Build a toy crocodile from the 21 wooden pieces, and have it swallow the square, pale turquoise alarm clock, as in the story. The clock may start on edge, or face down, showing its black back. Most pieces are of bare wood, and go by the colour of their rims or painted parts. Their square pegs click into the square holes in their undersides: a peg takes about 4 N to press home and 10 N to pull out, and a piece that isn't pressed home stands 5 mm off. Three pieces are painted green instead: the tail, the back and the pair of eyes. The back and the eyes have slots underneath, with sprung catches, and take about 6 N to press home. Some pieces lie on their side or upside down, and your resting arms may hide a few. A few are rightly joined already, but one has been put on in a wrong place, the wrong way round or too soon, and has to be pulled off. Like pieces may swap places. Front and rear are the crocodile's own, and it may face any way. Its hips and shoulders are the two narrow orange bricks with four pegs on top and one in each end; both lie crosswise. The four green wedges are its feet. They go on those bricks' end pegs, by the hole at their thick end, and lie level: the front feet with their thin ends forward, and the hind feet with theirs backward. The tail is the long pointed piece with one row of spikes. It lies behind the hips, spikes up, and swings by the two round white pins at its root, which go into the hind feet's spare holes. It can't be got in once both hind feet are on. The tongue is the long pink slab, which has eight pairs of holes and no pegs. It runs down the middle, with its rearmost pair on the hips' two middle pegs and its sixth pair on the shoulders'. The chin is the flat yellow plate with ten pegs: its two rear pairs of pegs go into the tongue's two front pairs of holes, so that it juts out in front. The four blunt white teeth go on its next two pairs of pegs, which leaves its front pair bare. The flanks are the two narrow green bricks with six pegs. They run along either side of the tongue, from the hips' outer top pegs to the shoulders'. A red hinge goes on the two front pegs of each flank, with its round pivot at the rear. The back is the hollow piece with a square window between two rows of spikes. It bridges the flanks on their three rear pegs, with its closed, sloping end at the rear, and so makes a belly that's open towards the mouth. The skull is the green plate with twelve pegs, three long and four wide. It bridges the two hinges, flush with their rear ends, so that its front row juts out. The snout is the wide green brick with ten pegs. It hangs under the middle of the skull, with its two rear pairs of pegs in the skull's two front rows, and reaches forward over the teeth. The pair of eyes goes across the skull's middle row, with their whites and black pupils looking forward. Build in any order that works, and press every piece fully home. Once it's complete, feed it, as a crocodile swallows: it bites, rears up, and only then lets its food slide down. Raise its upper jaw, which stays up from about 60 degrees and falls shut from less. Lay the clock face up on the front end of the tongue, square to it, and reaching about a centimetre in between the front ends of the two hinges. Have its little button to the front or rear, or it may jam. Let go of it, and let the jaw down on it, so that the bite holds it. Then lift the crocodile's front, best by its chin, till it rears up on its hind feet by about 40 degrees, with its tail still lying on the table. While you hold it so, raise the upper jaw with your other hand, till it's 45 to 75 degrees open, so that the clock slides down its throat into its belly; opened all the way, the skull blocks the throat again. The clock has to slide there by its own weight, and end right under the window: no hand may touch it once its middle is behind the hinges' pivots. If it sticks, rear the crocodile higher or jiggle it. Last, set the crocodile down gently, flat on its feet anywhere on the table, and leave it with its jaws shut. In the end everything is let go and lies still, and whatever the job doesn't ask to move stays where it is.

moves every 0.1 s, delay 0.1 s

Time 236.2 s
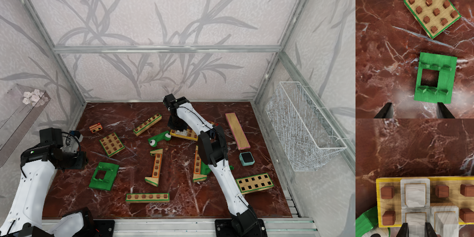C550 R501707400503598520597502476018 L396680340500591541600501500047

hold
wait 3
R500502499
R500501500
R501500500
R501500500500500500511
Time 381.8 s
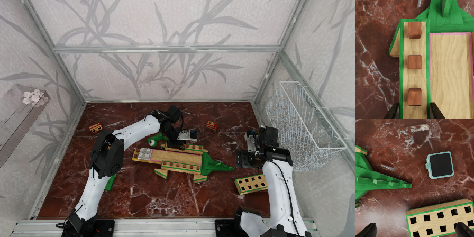C550 R572680339500591542600500499081 L508701368551586493485501401031

L500503500
L500503500
L500503500
L499503500
L499503500
L499503500
L499503500
L499503500
L500503500
L500503500
L499503501499501501490
L498504502499501502490
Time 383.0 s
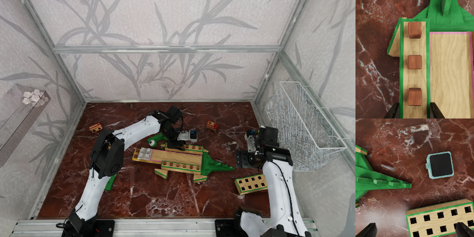C550 R572680339500591542600500499081 L508701368551586493485501401031

L498502502
L498497502
L498495502
L498494502
L498494502
L498494502
L499494502
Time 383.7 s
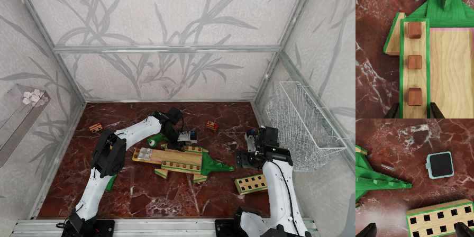C550 R572680339500591542600500499081 L508703368550586492485499401031

L499496502
L499497501
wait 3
L500501501
L500503501
L500504501
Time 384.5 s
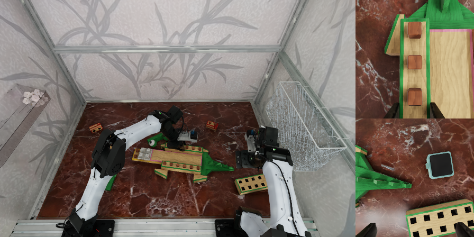C550 R572680339500591542600500499081 L507702368549587492484499401031

L500506501
L500507501
L500508501500499499490
L500509500
L500508500500498499490
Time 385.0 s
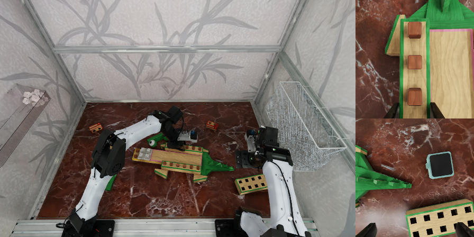C550 R572680339500591542600500499081 L508703368550586492484500401031

L500505500
L500505499500497499490
L500502500500499499490
L500500501
L500500502500501500490
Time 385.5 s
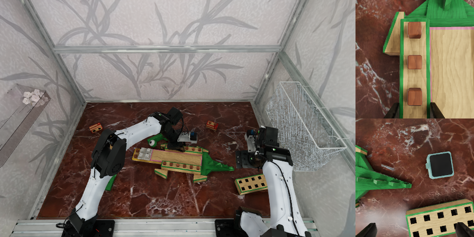C550 R572680339500591542600500499081 L508704368550586492485500401031

L500500502500502500490
L500500502
L500500502
L500500502500500499490
L500500501
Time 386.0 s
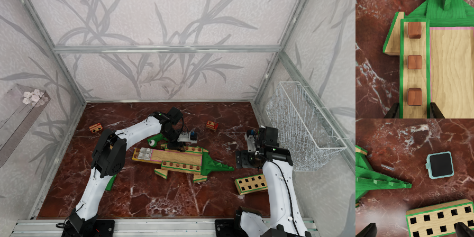C550 R572680339500591542600500499081 L508704368550586492484500401031

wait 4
L496507498499499503490
L492514495498500506490
L467554480490499521490
L442594466482497535490
L443591466482497535490
L445587466483498533490
L500500500500500500490
L500500500500500500490
L499502500
L498504499
L498501499
L498499499
L498497499
L498495500
L498495500
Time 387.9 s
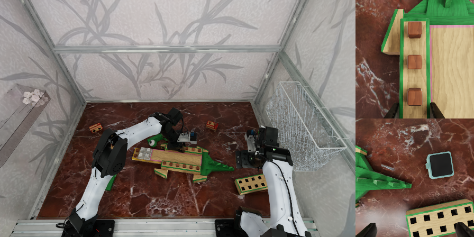C550 R572680339500591542600500499081 L507706368550586491484499401031

L498495499
L498495499
L498495499
L498495499
L498495499
L498495499
L498495499
